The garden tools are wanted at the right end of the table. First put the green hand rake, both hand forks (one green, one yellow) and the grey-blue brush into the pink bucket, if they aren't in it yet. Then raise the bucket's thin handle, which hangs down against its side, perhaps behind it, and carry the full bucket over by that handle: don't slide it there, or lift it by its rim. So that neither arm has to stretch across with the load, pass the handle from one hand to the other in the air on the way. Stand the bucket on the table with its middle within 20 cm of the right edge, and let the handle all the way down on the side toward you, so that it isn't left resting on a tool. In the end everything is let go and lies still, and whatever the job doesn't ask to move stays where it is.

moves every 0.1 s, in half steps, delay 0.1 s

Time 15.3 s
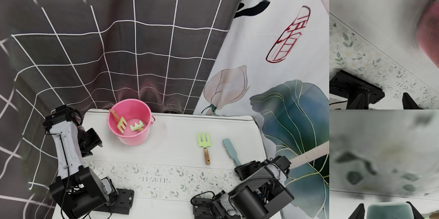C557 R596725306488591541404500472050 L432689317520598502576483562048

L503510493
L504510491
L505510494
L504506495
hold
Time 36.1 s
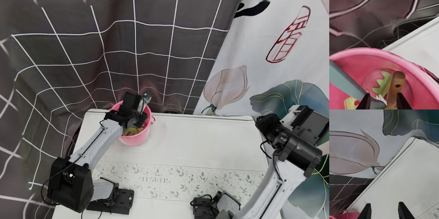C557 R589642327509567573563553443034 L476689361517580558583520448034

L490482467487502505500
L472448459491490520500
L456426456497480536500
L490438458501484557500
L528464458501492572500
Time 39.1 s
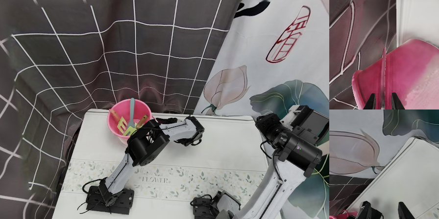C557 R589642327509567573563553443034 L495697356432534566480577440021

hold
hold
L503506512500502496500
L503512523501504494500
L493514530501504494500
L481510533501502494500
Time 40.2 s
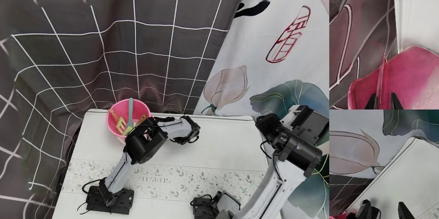C557 R589642327509567573563553443034 L492700361433532567478578441018

L499442526548490480500
L509444528557490466504
L510452526561488457500
L502458516559486450506
L500460511558486443500
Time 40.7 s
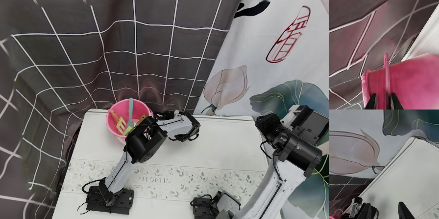C557 R589642327509567573563553443034 L492693364433523570494593464019

L498462505556484437500
L497460503554484432500
L496454500555482426500
L496452498553480421500
L494458499549476419500
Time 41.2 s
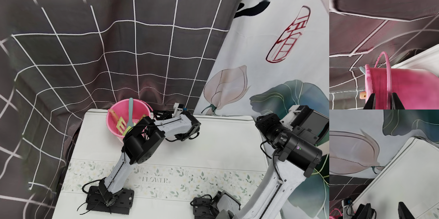C557 R589642327509567573563553443034 L492689364434523572526596493021

L492466499547474418500
L489470500543472418500
L488468501543472418500
L486464502541470418500
L485460504539468417500
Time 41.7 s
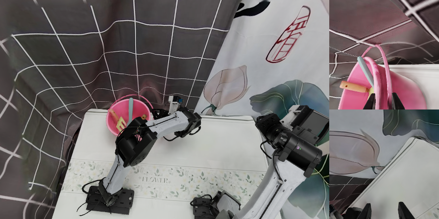C557 R589642327509567573563553443034 L491685364436532570561577521021

L482460505537468418500
L482456507537466418500
L480452506536466420496
L480448506536466420500
L478444505534464419500
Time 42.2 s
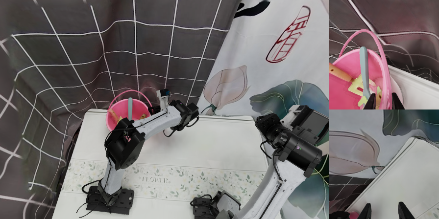C557 R589642327509567573563553443034 L488680364439544565579540547020

L474442504532464418500
L471442500532464418500
L472442494532464418500
L470444489531464420495
L467448485530464422495
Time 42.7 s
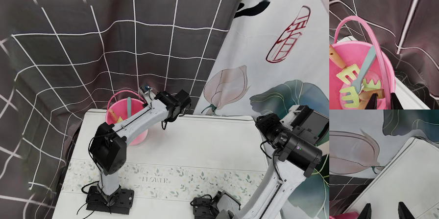C557 R589642327509567573563553443034 L481671364446558561573497568017

L462456481526466426500
L460460478524468432500
L466466478521474444500
L473468482519478452500
L484474486514486463500
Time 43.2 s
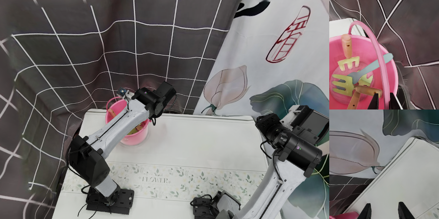C557 R589642327509567573563553443034 L471664359454567559550465579014

L489480491513490471500
L497484497510496478500
L503486499508498482500
L504484502508500486500
L504484502508500486500
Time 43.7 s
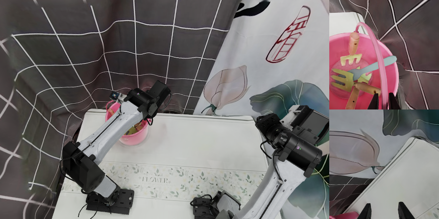C557 R589642327509567573563553443034 L469663357457569558541458581014

L503484503508502488500
L503484503508502488500
L503484503507502490500
L505490504505502494500
L505496504
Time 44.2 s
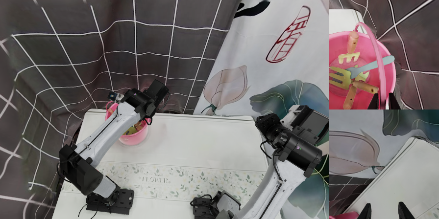C557 R589642327509567573563553443034 L468661357460570560538454580014

L503500503
hold
hold
hold
hold
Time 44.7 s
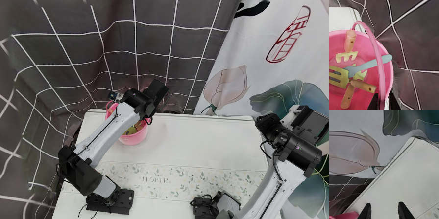C557 R589642327509567573563553443034 L469661358461570560539453579014

L489502510499496502500
L478502521500490500500
L481502518500492500500
L494504515
L507504510
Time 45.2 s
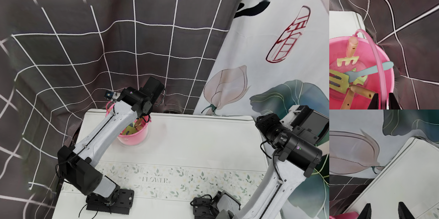C557 R589642327509567573563553443034 L465661359459569559535453581014

L508504508
L508504506
L506504505497500501485
L506502505499500502485
L505500504500500500494
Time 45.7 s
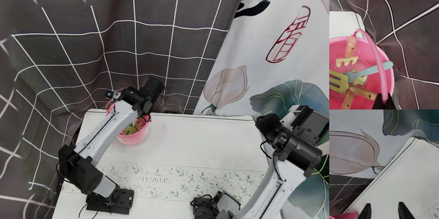C557 R589642327509567573563553443034 L466661360459569559536453581006

L505500502501498498494
L504500502501498498494
L504500502
hold
L497496488500498500494
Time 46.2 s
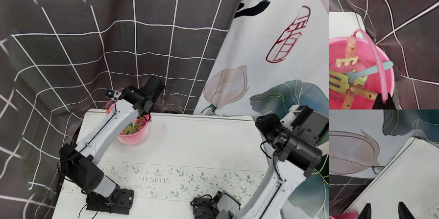C557 R589642327509567573563553443034 L466661360458570558536454581006

L490490474497498501494
L499472469497510503494
L508454466497522501494
L527438468498542499494
L539422471503558499494
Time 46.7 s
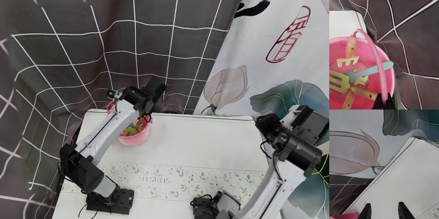C557 R589642327509567573563553443034 L468661358461572558540457581006

L551416474508570497494
L557412479515578496494
L563420482518580495494
L565430481520582494494
L567448477519584496494
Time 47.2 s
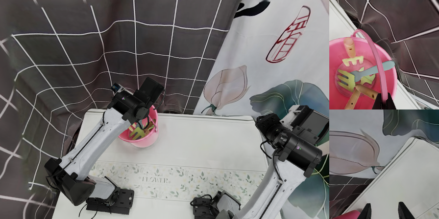C557 R589642327509567573563553443034 L478654352489576564568458561006

L569458474518586495494
L568456469520588494494
L569448467522588490494
L567444466524588486494
L565440467525586483494
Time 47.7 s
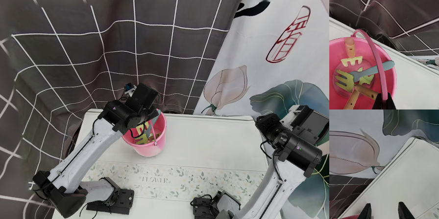C557 R589642327509567573563553443034 L488656344521580557589460523006

R477504497496500514500 L561440470526586481494
R455508493490498526500 L560440468526586481494
R420502493483494543500 L560440468527588479494
R391492495480488555500 L559442465527588479494
R363480498479484563500 L556444463524588480494
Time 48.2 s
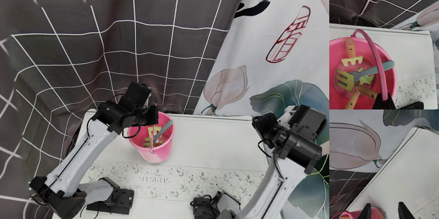C557 R583642327500571570558557442034 L496656337548579539588455483006

R350476497474482569500 L556446462522590479494
R341474499468480571500 L556444468521586478494
R340474501463482573500 L553442469521582477494
R340478501458482569500 L549440474521574477494
R341478504455484567500 L544442474519566476494
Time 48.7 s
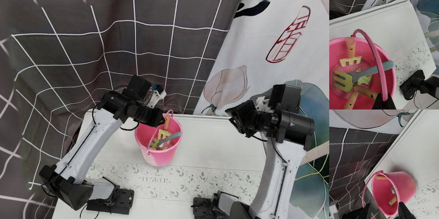C557 R555637331462574556545568441034 L503656332562578513571453447006

R345486514457484557500 L538444478517556477494
R349494525461484548500 L533446480515546476494
R370516527469486535500 L527448484514536478494
R390528532481490524500 L523450488512526477494
R419534525489496515500 L518450488512520477494
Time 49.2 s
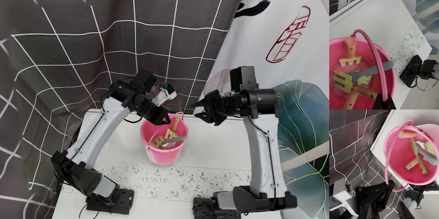C557 R526638336435570531535563431034 L508655332564577498555452431006

R438536521494500508500 L518450488512516477494
R454532519498502505500 L516450488510512478494
R460528517 L516450489510512478494
R468524508499502502500 L516450489510510478494
R474518499500500500500 L517450490510510478494
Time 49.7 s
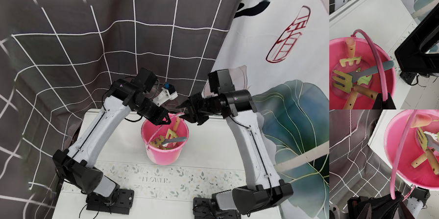C557 R515647339432569525534561428034 L508654331565576496552452429006

R486508496 L515454491510510478494
R494500495 L512462492508508482494
R499494493 L509472495506506485494
R498494490 L506478496507502490494
R498494490 L503484497505500494494
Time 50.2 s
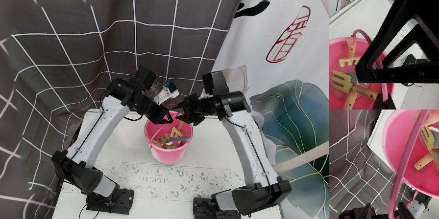C557 R512649339432569525534560428034 L510650330570571495546450426006

R498496490 L500490500
R501498494
L500504504
L500504504
L500504504
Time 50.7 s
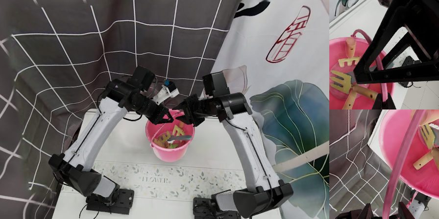C557 R512648338432568526534561429034 L510648330572569496544451425006

L500506504
R500502500498500499466 L500504504
R500502500498500499466 L500504504
R500500500498500499486 L501504503
R499500502497500501495 L501506503
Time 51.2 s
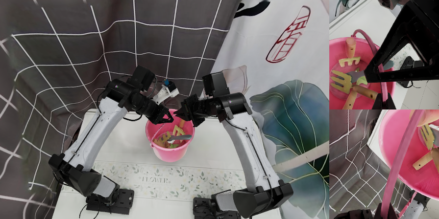C557 R512649338432569526535561429006 L510648330572569497544451425006

R499500502497502501495 L501506503
R499500502497502501495 L501504503
L501504503
L501504503
L501504503
L501504503
L501504503
L499504502
L499504502
hold
R497496501
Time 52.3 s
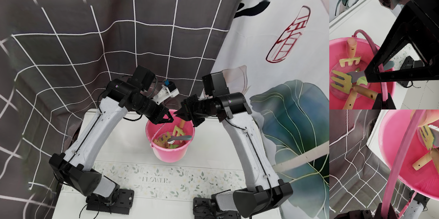C557 R512649338432569525535560428006 L510648330572570496544450425006

R497496501
R497496501
R497496501
R497496501
R497496501
R497496501
R497496501
R497496501
R497496501
R497496501
R497496501
R498496499
R498496499
R498496499
R498496499
R498496499
R498496499 L500500500500500500526
R498496499 L500500500500500500526
R498496499 L499502497499500502520
R502496501506496501495 L492508488494502504500
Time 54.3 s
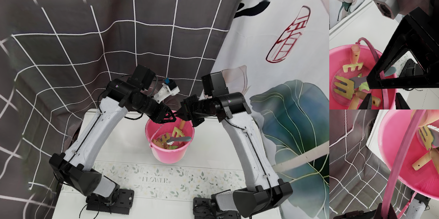C557 R512649338433570525533559426005 L511647332573568499544452424030

R501496503506494501495 L491510485493502506500
R501496503506496501495 L491510485493502506500
R501496503506496501495 L477504477490504507500
R501496503 L465496469488508508500
L449472486503512503500
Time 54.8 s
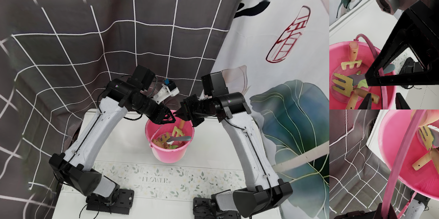C557 R512649338432569525534560427005 L510647330572569497544451425031

L437458503515516496500
R512498497499504502495 L422466522524512495500
R525500493497508501495 L413482534526508496500
R551500490497516501495 L420494528523506497500
R569498483498522499495 L431494522522504499500
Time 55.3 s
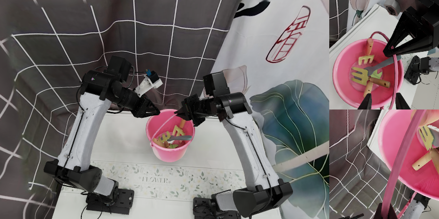C557 R514650339432569526533560427006 L495639335573568507544461419031

R592494475500530500495 L454496510516506498500
R606494468500534500495 L470494504512504499500
R618498467498538499495 L486496496506504496500
R620502466496540500495 L496498494
R619504468499540502495 L501498492
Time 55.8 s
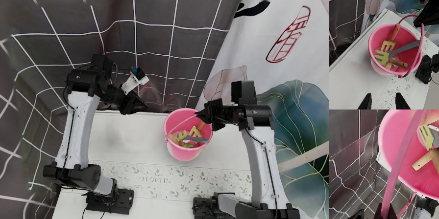C557 R535648337441568544514562423005 L486638339573567514544469416031

R618504467501538503495 L501500492
R614502465505538504495 L501500492
R609498465509536504495 L501500492
R609498465514536504495 L500500491
R607496466516538503495 L499502493
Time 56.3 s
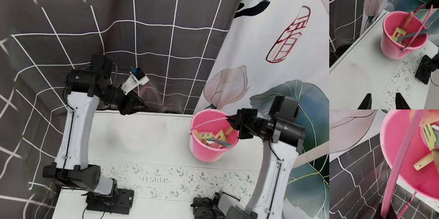C557 R564648333459565565489566426005 L486638339574566514543469415031

R612496473522540501495 L500504496
R618492480528540497495 L501504498
R612500489531538494495
R605508494530534491495
R577520499528524491495
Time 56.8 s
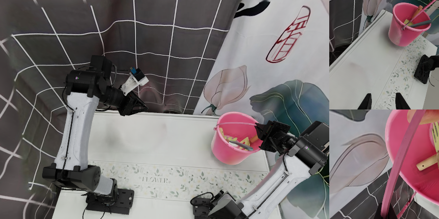C557 R590650327485557581467574442005 L486638338574565513543468415031

R555524500526516492495
R523532497519508496495
R500534491513502499495
R487526485511498500495
R482520481508496501495
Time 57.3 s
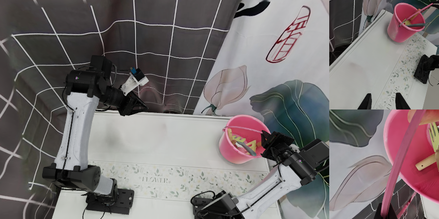C557 R598660324496550586462579452005 L486638338574565513543468415031

R488514484506498501495
R491514485
R493512490
R494510493
R494510495
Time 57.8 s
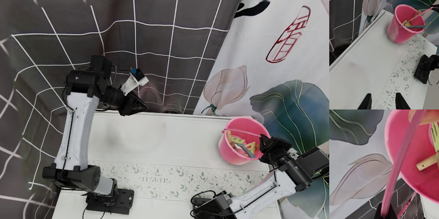C557 R597661322496547588463582455005 L486638338574565513543468415031

R494510495
R494510495
R495510496
R495510496
R495510498
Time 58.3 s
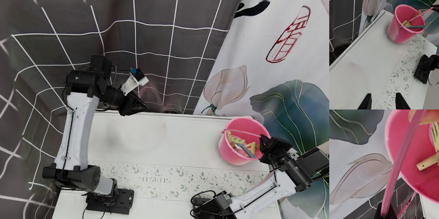C557 R597661321496546589464582455005 L486638338574565513543468415031

R495510498498502505495
R496510498498502505495
R498510499498502505495
R500508500498502505495
R500508500498502505495
